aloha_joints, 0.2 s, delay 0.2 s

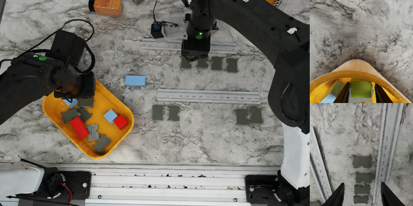R joints 31 123 107 -69 -5 -55, 366 -65 79, 2 11 -99, 100 -7 1, 54. L joints -16 84 46 -40 -4 -19, 262 238 37, 22 1 -98, 5 -100 0, 38. Camera 7 -6 712, 30 6 -95, 2 -100 -5
[-0.287, 1.459, 0.798, -0.702, -0.066, -0.333, 0.42, 0.539, 2.151, 1.867, -1.204, -0.093, -0.954, 0.59]

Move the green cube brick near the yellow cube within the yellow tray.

[-0.293, 1.441, 0.813, -0.734, -0.067, -0.339, 0.21, 0.539, 2.151, 1.867, -1.204, -0.093, -0.954, 0.59]
